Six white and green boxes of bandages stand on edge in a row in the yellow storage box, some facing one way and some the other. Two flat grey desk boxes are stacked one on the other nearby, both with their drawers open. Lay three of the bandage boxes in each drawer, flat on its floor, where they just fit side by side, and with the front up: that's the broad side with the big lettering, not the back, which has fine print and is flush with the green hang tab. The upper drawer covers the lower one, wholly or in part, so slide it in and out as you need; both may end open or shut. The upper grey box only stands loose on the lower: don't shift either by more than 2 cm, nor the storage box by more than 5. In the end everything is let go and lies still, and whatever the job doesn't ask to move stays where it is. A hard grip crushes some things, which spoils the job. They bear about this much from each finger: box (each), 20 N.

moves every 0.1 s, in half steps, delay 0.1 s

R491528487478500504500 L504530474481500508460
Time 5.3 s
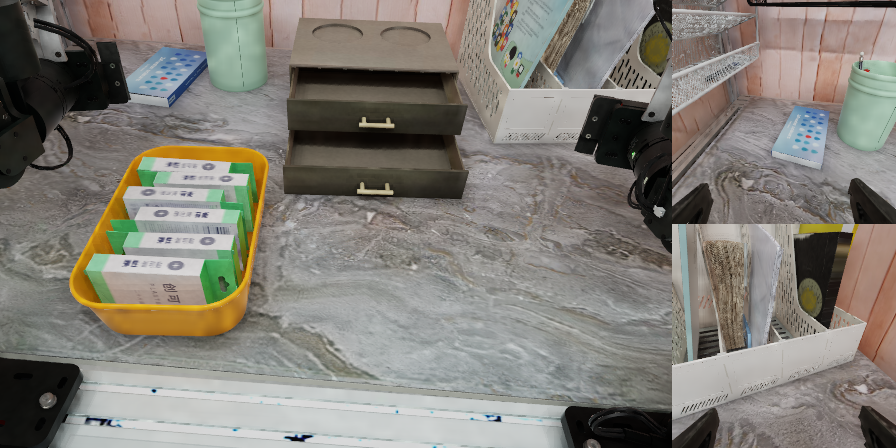C543 R594569377533516593595497468092 L421563392486512598599499514091

R482556473458500505500 L508560449461498513460
R460540455444498506500 L523564402438508531460
R440518444438494509500 L530558369423516546477
R425480444439492511500 L531532355418528558487
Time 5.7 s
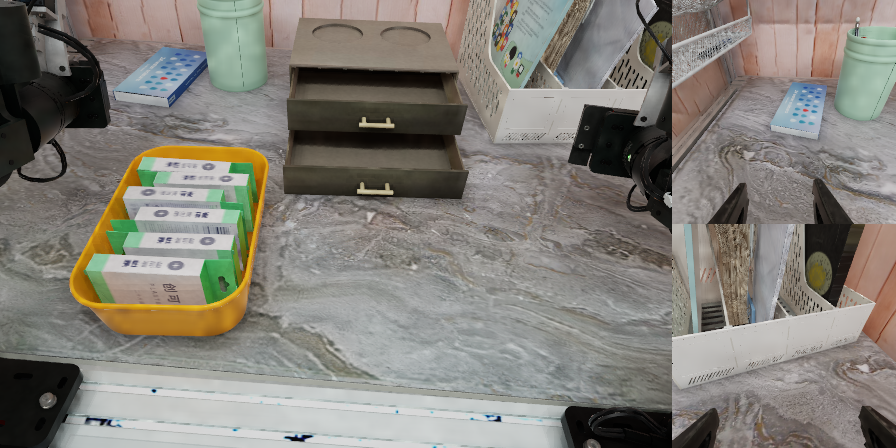C543 R589571374530530591596494471092 L425566383488525596599507510037

R423470442439492511500 L529532349409536565500
R419478438433492511500 L531524351403544570500
R419482434431492511500 L536496347407554571500
R419484432433494511500 L538482341411562567500
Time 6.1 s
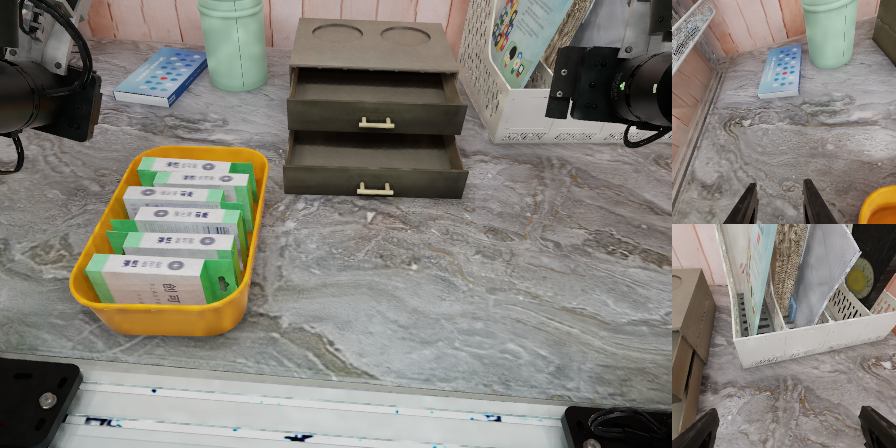C543 R575558372519544588598495481092 L431564370494544590596526494030

R419480432437494511500 L532480339415568565500
R415486432438492509500 L528492345420570558500
R415486432438492509500 L531510353422570552500
R411484437443492510500 L546518364427576544500
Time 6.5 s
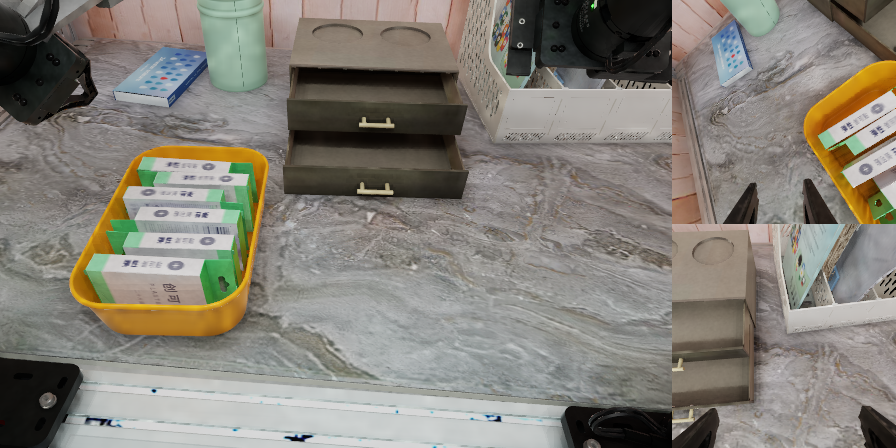C543 R556549365505569572600499494092 L442554350508573568574541447030

R407482439445492512500 L559512375432580535500
R406484445455494509500 L570512388442580523500
R404486449462496507500 L579510400445580512500
R414490456476500504500 L589520409454570504500
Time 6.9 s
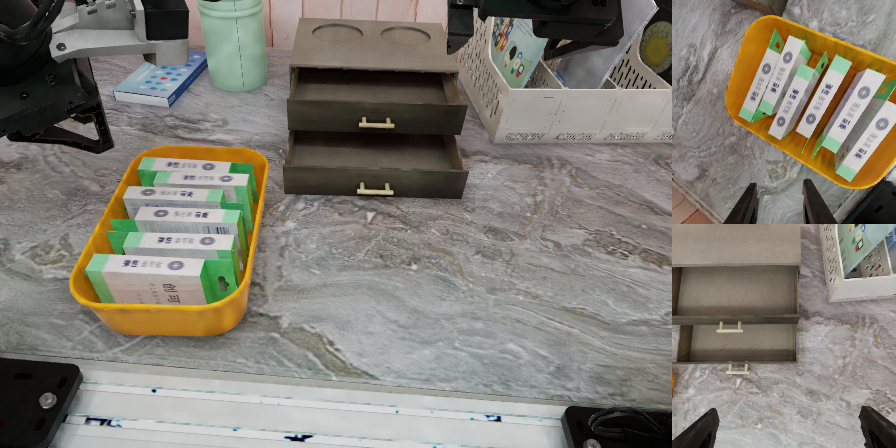C543 R538544360495583555600504502092 L453556333515592536537529412030

R425490464486502503500 L602526416464562497500
R450490474492504501500 L591552427475542494500
R469490484498504500500 L576572444487524491500
R489490493 L535574463492508497500
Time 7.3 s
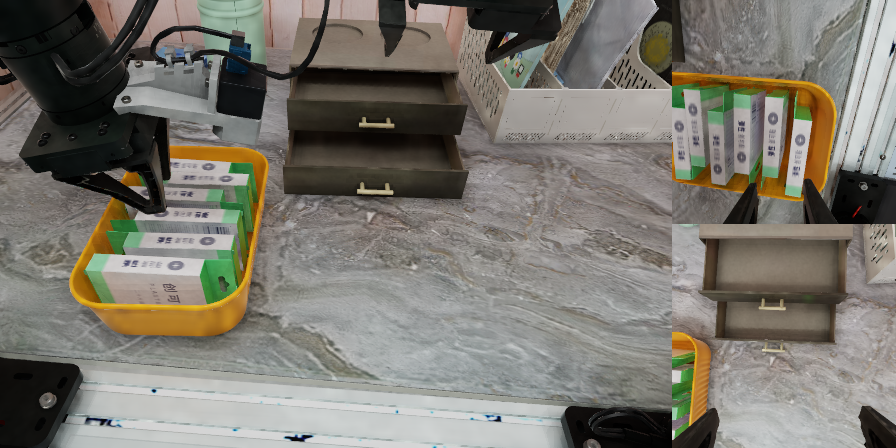C543 R525544355491587548600507506092 L466561322520597514508513401030

R500492496 L510562477492502503500
R504492500 L505528492
R506492502 L506510496
R506492502 L504502496
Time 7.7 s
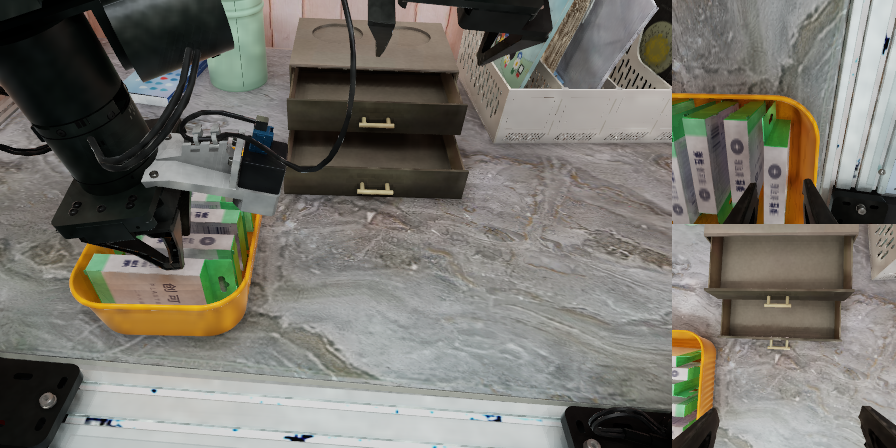C543 R523543354491588547600508505092 L469572317519598510502510400030

R506492502 L502502496
R504494502 L500502494
R504496502 L498502494
L498502494
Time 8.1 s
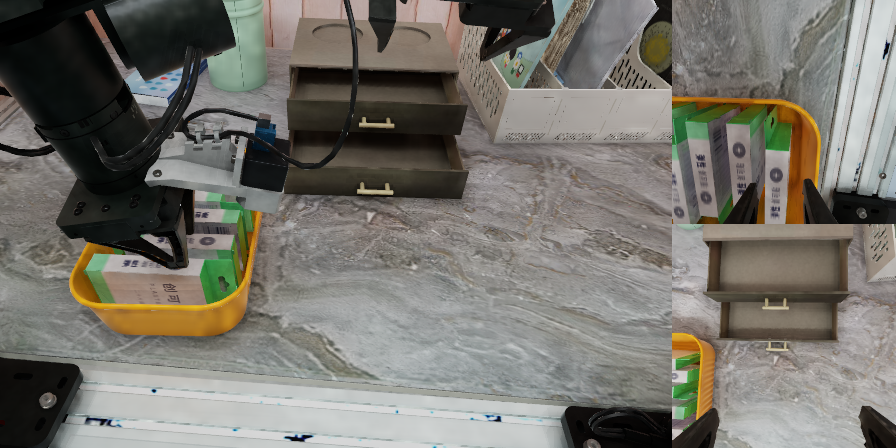C543 R523542355492587548600507504092 L470572318520597510502510401030

L498502496
L498502496
L496502496
L496502498
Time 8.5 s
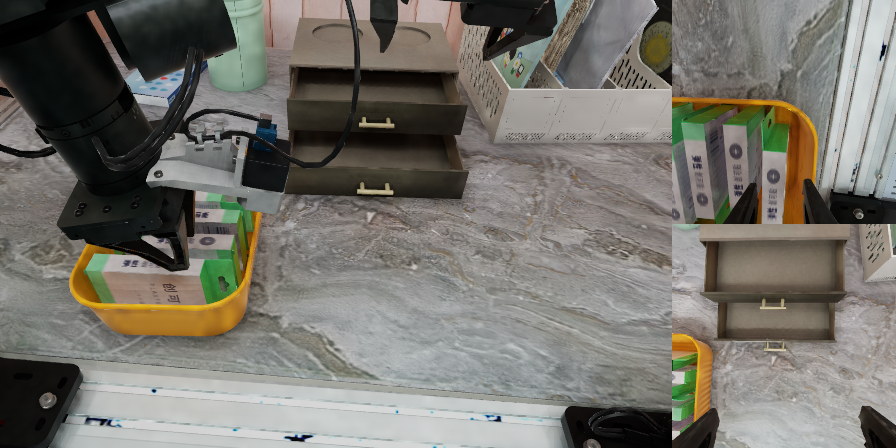C543 R523542355493587548600506503092 L470572317520598509503508400030

L496502498
hold
L496506502500504504500
L496508506500506504500
L495518512501508508500
L491528519501510512500
L491528519501508510500
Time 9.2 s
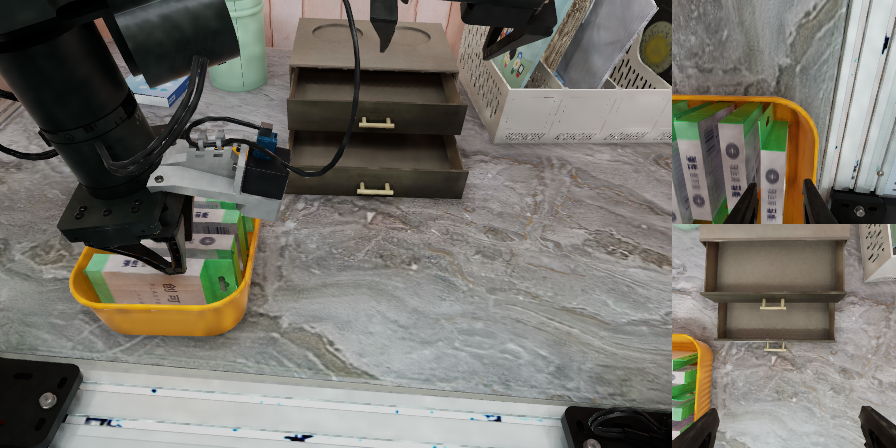C543 R523542355493587548600506503092 L469573317518598508502508400030

L495522518500506506500
L499510514
L503502512
L505500508
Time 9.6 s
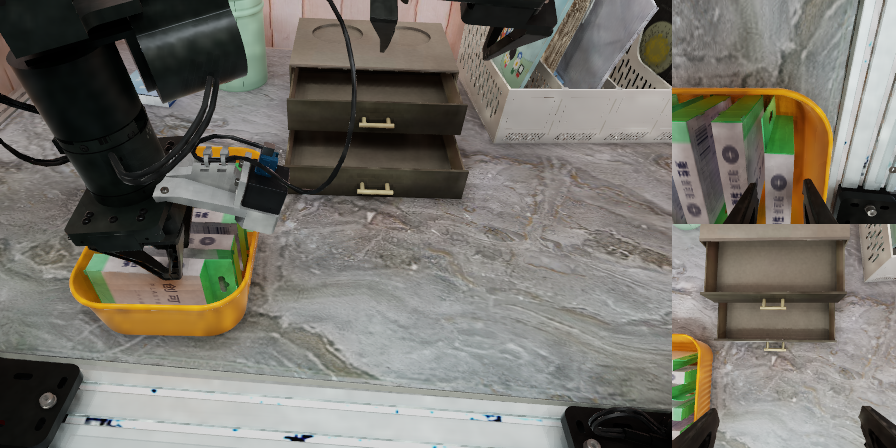C543 R523542355493587548600506503092 L467577319512599506500506400030

L504500506
L504500506
L504500506
L504500504
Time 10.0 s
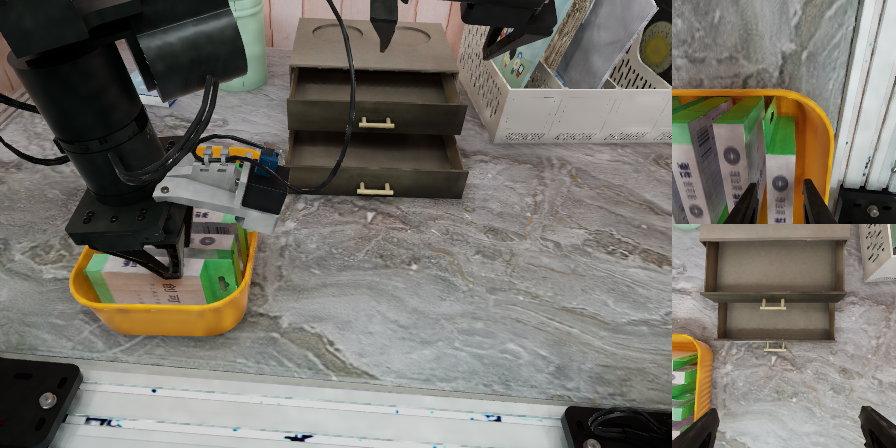C543 R523542355493587548600506503092 L467577319512599506500506400030

L502500504
hold
hold
hold
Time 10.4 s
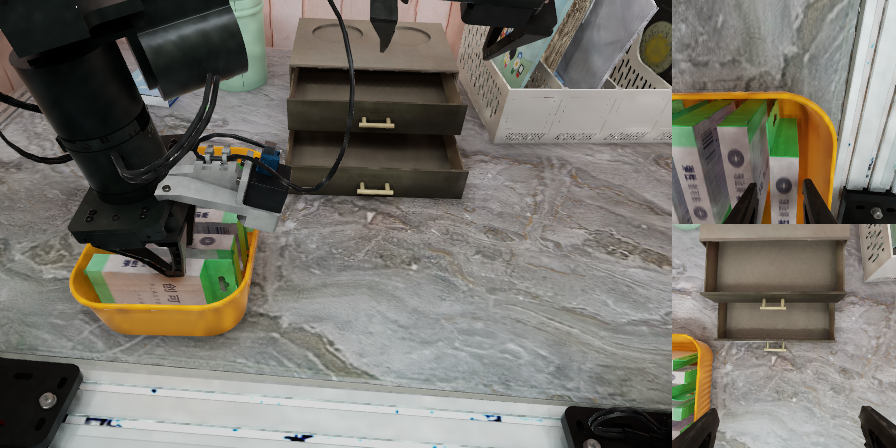C543 R523542355493587548600506503092 L468577320513599507499507400030

hold
R493506515500498500495 L498508500498500504500
R486512527500496500495 L496516500495500508500
R478530558498498498494 L496526500493500515500
R474544580496498498495 L496530500491500519500
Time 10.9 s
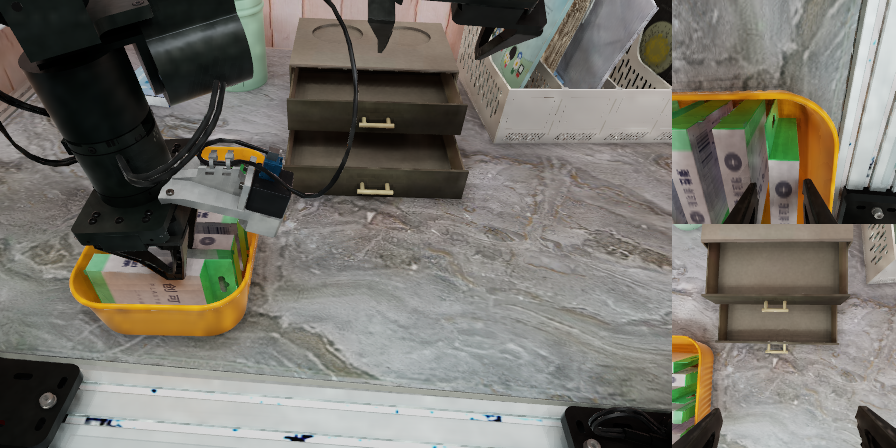C543 R522543356493587548600506504087 L468578320511599506498506400030

R471556598496498496500 L500528498491502519495
R470560603496498496500 L502524498491502517495
R470560603496498496500 L506508502497502508494
R470558605496498496500 L508496503500502502494
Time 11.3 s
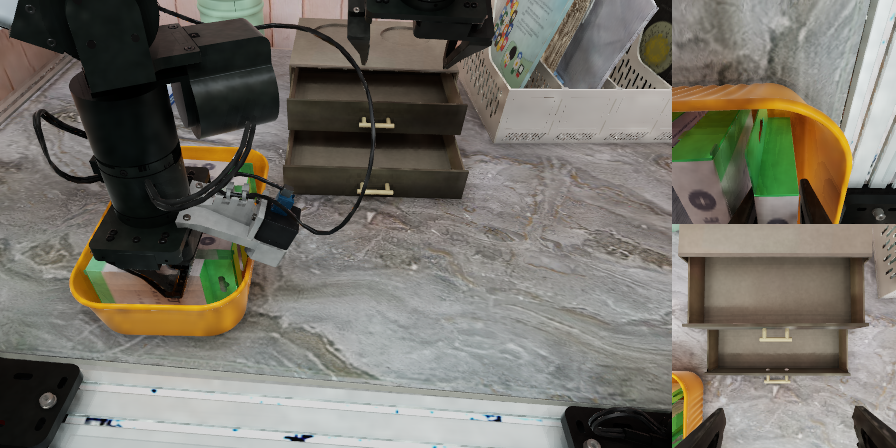C543 R519553372498589545600502501083 L466585319499600498498498400025

R468556607 L510488505504502496494
R466556611502498500500 L512486505504502496494
R473576590 L510486505504500496494
R481594570504498504500 L510486505504500496495
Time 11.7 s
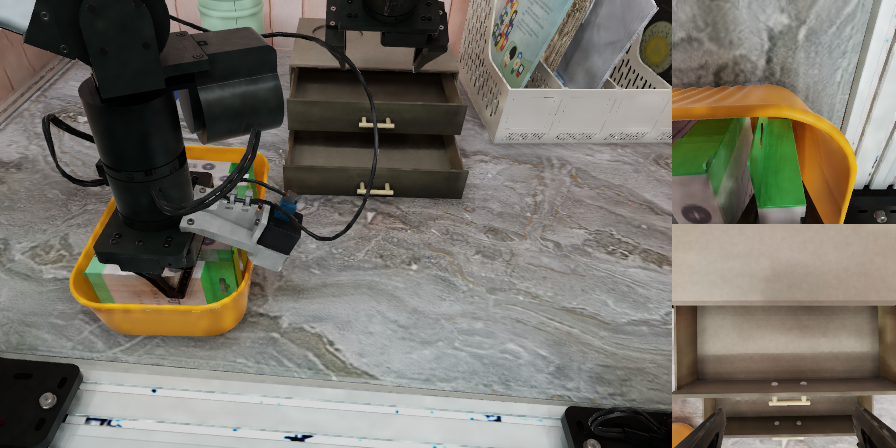C543 R514563390500590544600500499083 L466586319498600498498498400018

R492590527500498502500 L508488505
R500580496498498500500 L504490504
R502554476 L498490500500500500500
R504532470496500498500 L494490496500500502507
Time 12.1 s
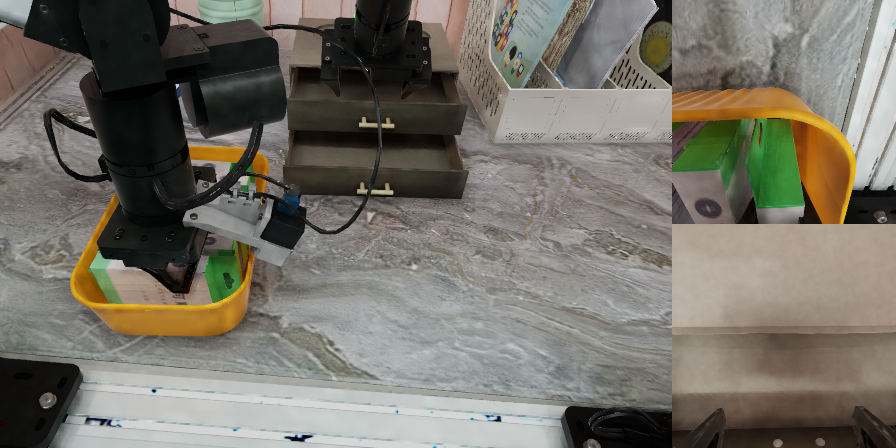C543 R514576395500590544600500499083 L467585320499600499498499400017

R501510458 L485476491496500506500
R500500444 L479462486495500510500
R503494432 L477424486495500510500
R505492429 L475396482495500510500
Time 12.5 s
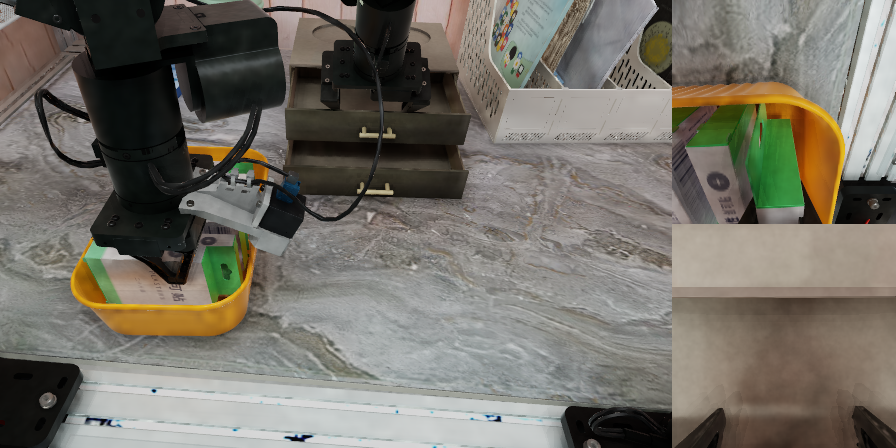C543 R513580390501591542600500500083 L467580319499600499498499400017

R507490431 L481388485497498508500
R507490435 L483396485497498508500
R508490443 L487424487494494504500
R508490451 L493444488492490499500
